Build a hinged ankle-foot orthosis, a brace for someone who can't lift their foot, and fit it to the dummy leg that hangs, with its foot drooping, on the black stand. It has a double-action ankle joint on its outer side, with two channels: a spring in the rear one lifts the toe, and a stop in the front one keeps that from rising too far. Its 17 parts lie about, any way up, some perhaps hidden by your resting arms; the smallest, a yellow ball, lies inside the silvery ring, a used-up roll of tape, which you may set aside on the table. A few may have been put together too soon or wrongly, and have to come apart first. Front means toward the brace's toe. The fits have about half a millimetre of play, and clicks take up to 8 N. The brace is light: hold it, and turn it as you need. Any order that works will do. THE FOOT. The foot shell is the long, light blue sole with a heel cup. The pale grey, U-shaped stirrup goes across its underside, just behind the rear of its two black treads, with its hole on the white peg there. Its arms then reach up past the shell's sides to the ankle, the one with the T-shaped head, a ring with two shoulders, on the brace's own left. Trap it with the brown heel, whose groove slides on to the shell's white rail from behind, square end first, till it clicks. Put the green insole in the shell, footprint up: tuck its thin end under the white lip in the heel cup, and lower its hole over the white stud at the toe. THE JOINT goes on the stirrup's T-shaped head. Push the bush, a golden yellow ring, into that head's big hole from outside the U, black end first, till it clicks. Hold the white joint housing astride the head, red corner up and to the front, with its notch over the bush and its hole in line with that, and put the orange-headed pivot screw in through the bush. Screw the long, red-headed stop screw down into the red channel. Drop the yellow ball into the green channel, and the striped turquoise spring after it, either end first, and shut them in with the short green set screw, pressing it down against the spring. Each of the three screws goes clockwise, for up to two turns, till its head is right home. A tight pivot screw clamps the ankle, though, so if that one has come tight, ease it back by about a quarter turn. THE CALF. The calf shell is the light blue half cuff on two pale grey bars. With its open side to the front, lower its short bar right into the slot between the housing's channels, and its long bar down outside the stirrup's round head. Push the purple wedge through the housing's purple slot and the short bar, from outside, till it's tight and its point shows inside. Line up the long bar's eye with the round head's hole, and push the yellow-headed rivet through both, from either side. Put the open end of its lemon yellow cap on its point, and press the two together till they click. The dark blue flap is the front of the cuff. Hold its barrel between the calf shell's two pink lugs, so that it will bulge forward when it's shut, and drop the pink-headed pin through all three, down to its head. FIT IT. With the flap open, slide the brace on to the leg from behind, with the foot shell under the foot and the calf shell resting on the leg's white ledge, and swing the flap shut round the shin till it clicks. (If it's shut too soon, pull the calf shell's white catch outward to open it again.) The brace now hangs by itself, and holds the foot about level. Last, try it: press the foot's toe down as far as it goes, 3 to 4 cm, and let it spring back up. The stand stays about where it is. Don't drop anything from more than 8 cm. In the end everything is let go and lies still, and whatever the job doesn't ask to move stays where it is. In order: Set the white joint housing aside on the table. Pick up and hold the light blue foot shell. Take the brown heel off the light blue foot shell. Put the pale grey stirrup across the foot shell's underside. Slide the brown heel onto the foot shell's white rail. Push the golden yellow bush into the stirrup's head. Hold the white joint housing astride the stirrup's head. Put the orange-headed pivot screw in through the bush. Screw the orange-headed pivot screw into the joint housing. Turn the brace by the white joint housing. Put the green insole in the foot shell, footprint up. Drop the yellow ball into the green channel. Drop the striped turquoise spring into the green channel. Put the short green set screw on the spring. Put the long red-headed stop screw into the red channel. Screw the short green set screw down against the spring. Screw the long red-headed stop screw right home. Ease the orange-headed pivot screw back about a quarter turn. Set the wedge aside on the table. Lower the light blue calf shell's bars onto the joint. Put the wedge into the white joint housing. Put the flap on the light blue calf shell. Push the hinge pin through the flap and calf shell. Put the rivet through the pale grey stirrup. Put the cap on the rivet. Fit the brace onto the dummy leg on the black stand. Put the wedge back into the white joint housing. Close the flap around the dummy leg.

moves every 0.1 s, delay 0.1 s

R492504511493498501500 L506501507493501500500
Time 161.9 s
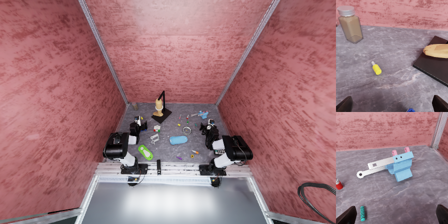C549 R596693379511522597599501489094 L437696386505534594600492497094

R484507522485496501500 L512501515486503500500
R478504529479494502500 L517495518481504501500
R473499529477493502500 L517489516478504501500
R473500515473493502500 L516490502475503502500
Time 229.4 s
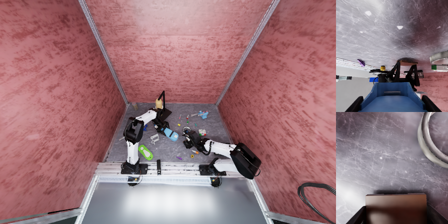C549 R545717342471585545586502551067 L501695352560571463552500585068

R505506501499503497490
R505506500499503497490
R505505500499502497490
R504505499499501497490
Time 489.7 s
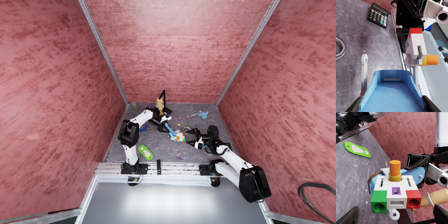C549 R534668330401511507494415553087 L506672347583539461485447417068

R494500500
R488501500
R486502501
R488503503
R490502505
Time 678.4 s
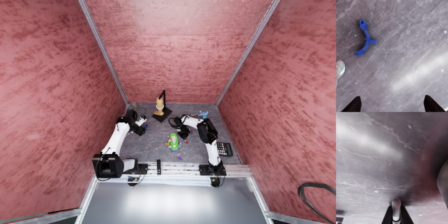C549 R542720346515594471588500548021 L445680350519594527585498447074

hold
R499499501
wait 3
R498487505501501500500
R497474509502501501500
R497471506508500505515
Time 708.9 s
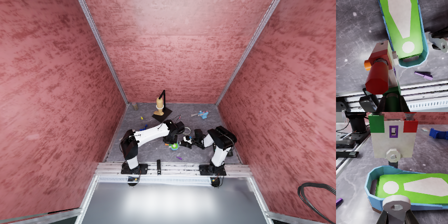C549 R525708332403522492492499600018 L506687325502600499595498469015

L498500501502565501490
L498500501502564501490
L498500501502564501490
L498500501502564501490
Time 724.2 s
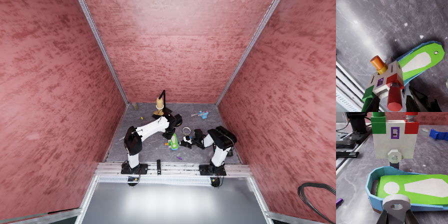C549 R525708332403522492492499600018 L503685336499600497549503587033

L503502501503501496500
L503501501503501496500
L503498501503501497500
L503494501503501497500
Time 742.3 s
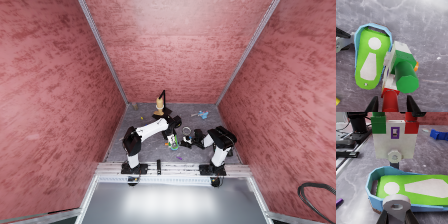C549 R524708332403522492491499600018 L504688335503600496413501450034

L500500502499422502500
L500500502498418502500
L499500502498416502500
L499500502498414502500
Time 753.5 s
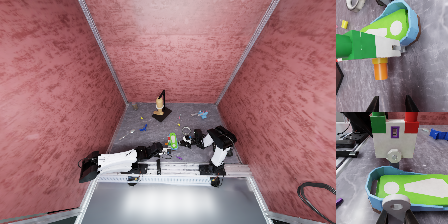C549 R525708332403522492492499600018 L491700323544572553500559419032

L507486509506496491500
L507487509506496492500
L506487508506497493500
L505488508505497493500
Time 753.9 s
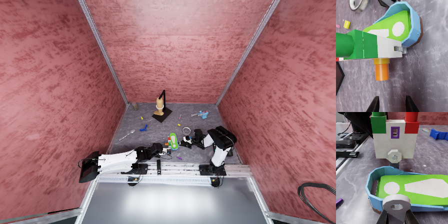C549 R525708332403522492492499600018 L492699323545570555503560420032

L504490506504497494500
L503493504503498496500
L502497503
hold
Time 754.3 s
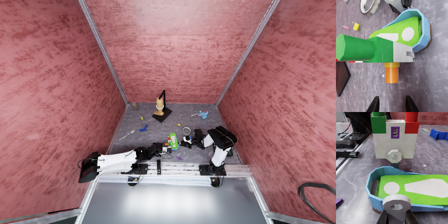C549 R525708332403522492492499600018 L493697325547566558508563422032

hold
hold
hold
hold
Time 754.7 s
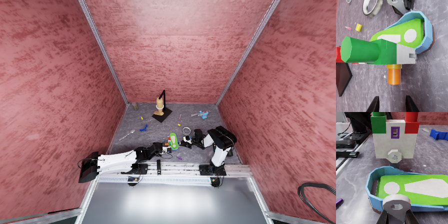C549 R525708332403522492492499600018 L493696325548565559508563423032

L503506504497500500500
L506510508495500500500
L509512509494500499500
L511509508494502498500
L512501505496503497500
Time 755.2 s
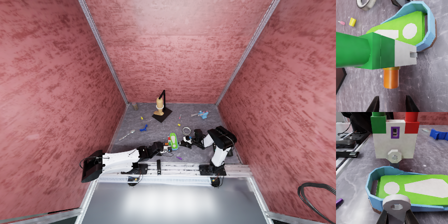C549 R525708332403522492492499600018 L493701328544570556509559420032

L512499504498503497500
L512498504499503497500
L512498505500503497500
L511499506500503497500
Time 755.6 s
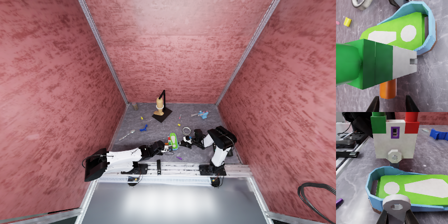C549 R525708332403522492492499600018 L495703329545571554509557418032

L511500507500503497500
L509499505500502498500
L507498503
L506496501500503498500
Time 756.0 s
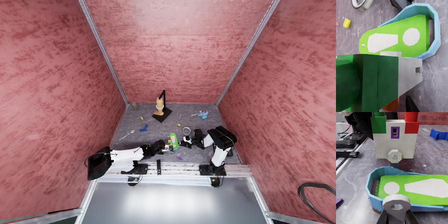C549 R525708332403522492492499600018 L496704330546570554510557418032

L505495501500503499500
L505496501
L504496501
L504496501
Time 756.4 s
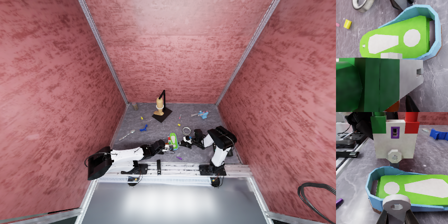C549 R525708332403522492492499600018 L497704330546570554509557418032

L504496501
L504496501
L503497501
hold
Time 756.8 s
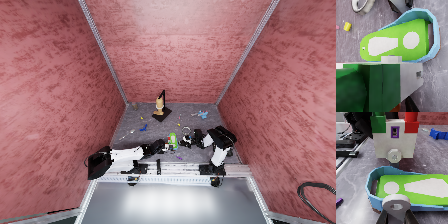C549 R525708332403522492492499600018 L498703330548570553508557418032

hold
L499500500500499500468
L499500500500499500468
L500500500500500500482
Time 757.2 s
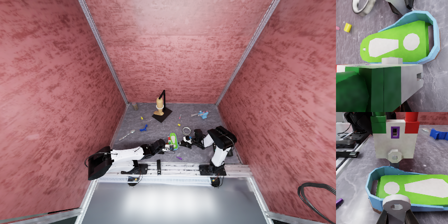C549 R525708332403522492492499600018 L498703330548570553508557418018

L500500500500500500482
L500500500500500500482
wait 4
L500500500492500499490
L500500500485500498490
L499500499478500497490
L500500497475500496490
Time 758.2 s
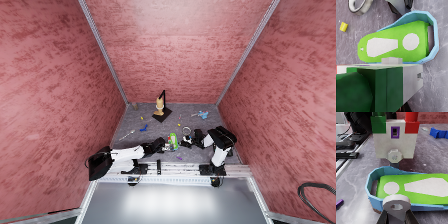C549 R525708332403522492492502600018 L498703331548575545507548413018

R500500500503499500490 L500500497473500496490
R500500500504499500490 L500500496473500496490
R500500499503499500490 L500500496473500496490
L500500496473500496490
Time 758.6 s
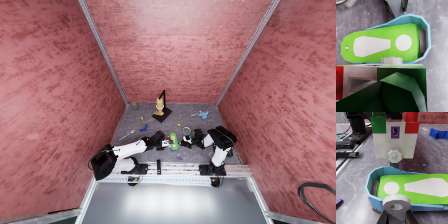C549 R525708332403522492492499600018 L498704330550583523508522403018

L499499497474500496490
L499499497474500496490
L499499498475501496490
L499499499476501497490
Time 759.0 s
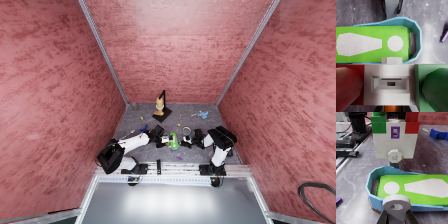C549 R525708332403522492492498600018 L498704330553585498508493401018

L498499499476501497490
L498499498476500497490
L498499498475500497490
L497499498475500497490
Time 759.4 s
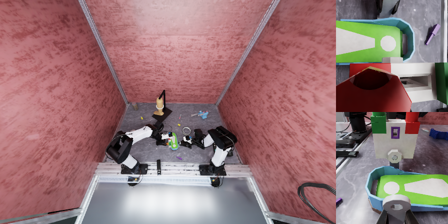C549 R525708332403523492492498600018 L498704330554581476508467406018

L497498498474501497490
L497498497474501497490
L497498498474500497490
L497498497474500496490
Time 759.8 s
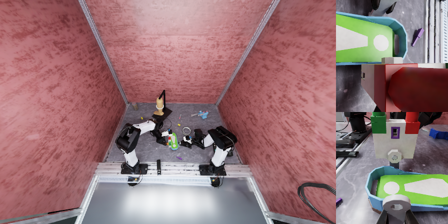C549 R525708332403523493492499600018 L498703329555570454506442418018

L497498498474500496490
L497498498474499496490
L497498498482499497490
L497498498489498498490
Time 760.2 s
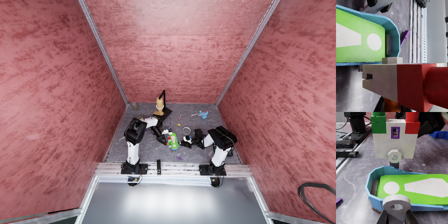C549 R525708332403523493492499600018 L498703329556556438504424435018

L497498499495498499490
L498499499496498499490
L498499499496498499490
L498499499496498499490
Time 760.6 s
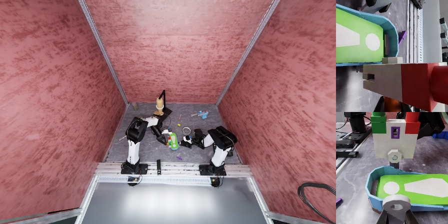C549 R525708332403523493492499600018 L498703329556555438503424435018

L498499499496498499490
L498498499496498500490
L498498499497499500490
L498498499
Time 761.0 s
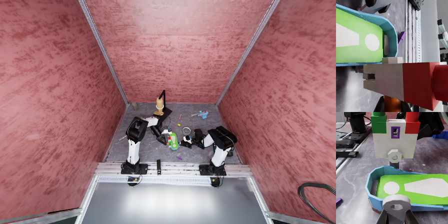C549 R525708332403523493492499600018 L498703329557553437503423437018

L498499499
L498498499
L498498499
R500500500500500500514 L498498499498499501514
R500500500500500500514 L498498499498499501512
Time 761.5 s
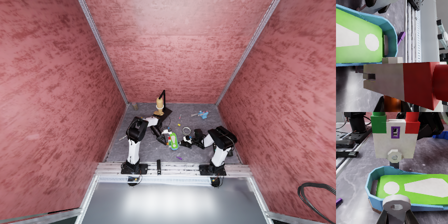C549 R525708332403523493492499600018 L498703329557553437502422437019

R500500500500500500513 L498498499498499501510
R498496504 L500499493497501502500
R498495505 L501499490497502502500
R498495505 L501499491497502502500
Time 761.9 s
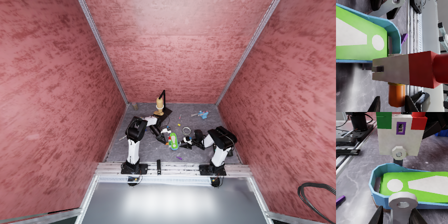C549 R525709331403524492492499600031 L497703332559553439504423436029

R498495505 L500499492497501502500
R498495505 L500499493497501501500
R512493506 L491493503
R526491507 L482486512499500501500
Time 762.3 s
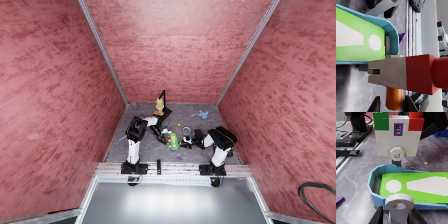C549 R525709332403524492492500600031 L497703330558552438504422438029

R532491498500503495500 L472482519504497503500
R530494484496503489500 L462481523508493506500
R518501475493501490500 L469486513507496506500
R510510470491503485500 L468484511512494508500
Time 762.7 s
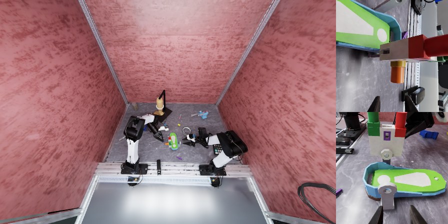C549 R533702334404528499496493600031 L489699337561556443511423437029

R505516468489506481500 L465485510514492510500
R502515466490509477500 L459486511516488513500
R501513469490512476500 L455488516517485514500
R504517473489515474500 L456492516517484515500
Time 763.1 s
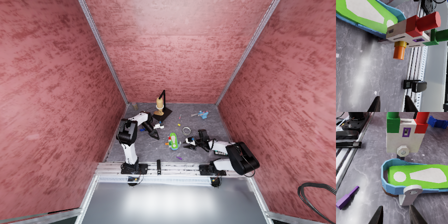C549 R531702325410544501499495600031 L479693339561567457525432431029

R506521474487517473500 L457495516516484515500
R508523475487518472500 L458496515516483516500
R510524476488519471500 L458495515516482516500
R511522479490520470500 L458495514516481516500
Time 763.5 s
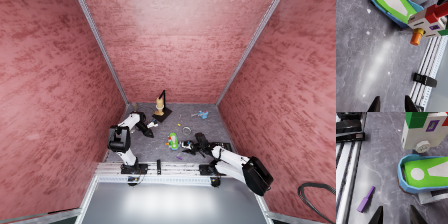C549 R529704315422563505507501600031 L467690342557579476545446429029

R510516484492520471500 L457495514516481515500
R510509496496518479500 L469497513513486512500
R510507499498517481500 L471498512512487511500
R509507497498516482500 L473498512512488511500
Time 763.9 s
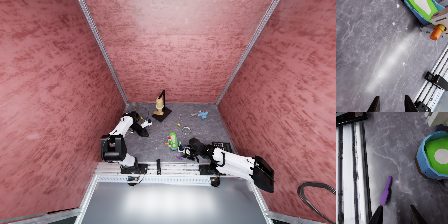C549 R531708309439579509520505598031 L458688343551586492561458433029

R505504494498513483500 L471497511512487511500
R504503499499511488500 L477496512511490509500
R506503501500510489500 L480497512510492508500
R505503500500508490500 L481499512509492507500
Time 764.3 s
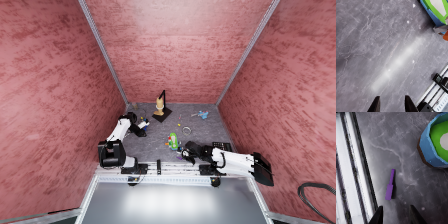C549 R531709306451586511528504596031 L452687344546589502570465437029

R502501498500507491500 L481498511509492507500
R501501499501506492500 L482497511510493507500
R502501499501506492500 L482496511510493507500
R502501499501506492500 L482496511510493507500
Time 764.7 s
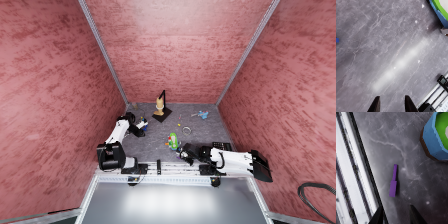C549 R531709304458590511531503595031 L449687344543590507574469440029

R502500499500505492500 L482496511510493507500
R502500501501504494500 L486497511509495506500
R502500503501503496500 L488498511508496505500
R502501503501502497500 L490498511507497505500
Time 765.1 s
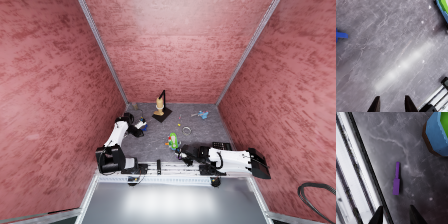C549 R531709303463592512534502594031 L447686344540591510577473443029

R501500503 L491498511507498504500
R501500503 L491498511507498504500
R500500504 L491498511507498504500
R500500503 L492498509506498504500
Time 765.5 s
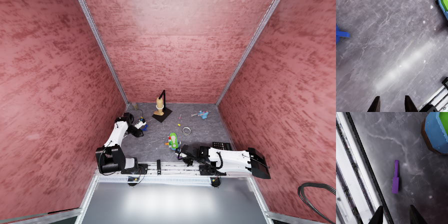C549 R532710303464592512535501594031 L446686345539591512578475443029

R500500502 L495499507505499503500
L497500504503500501500
L499500502
hold
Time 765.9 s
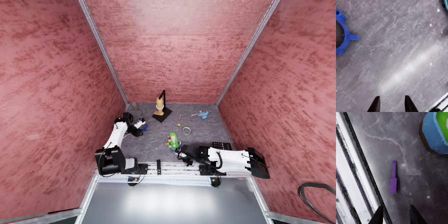C549 R532709304465593513536500593031 L445686347536592517580479443029

hold
hold
R496508501500503500500
R493514501500505501500
R490517501500506501500
